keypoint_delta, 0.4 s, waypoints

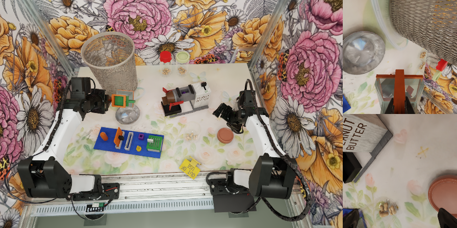R 245 807 451, -32 86 41, 79 48 -39, 95. L -281 728 508, 26 72 64, 8 -68 73, 12. Camera 937, 0 86 51, 100 0 0

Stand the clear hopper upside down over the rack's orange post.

R502533509555581414577486419 L428488473452576398454541407
